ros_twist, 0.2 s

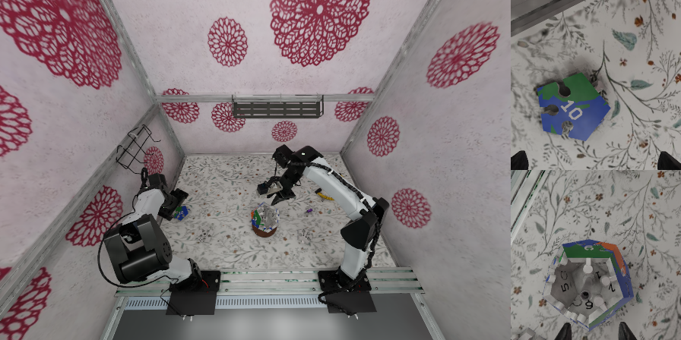R 257 -8 229, -21 46 -86, 91 42 1, 34. L 301 441 88, 28 7 -96, 87 -45 22, 93. Camera -56 59 799, 64 0 -77, 0 -100 0

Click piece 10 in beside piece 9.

right_twist: {linear: {x: -0.003, y: -0.001, z: -0.003}, angular: {x: 0.00, y: 0.03, z: 0.01}}
right_gripper: {position: 0.035}
left_twist: {linear: {x: -0.006, y: 0.027, z: -0.004}, angular: {x: -0.07, y: -0.02, z: 0.05}}
left_gripper: {position: 0.093}
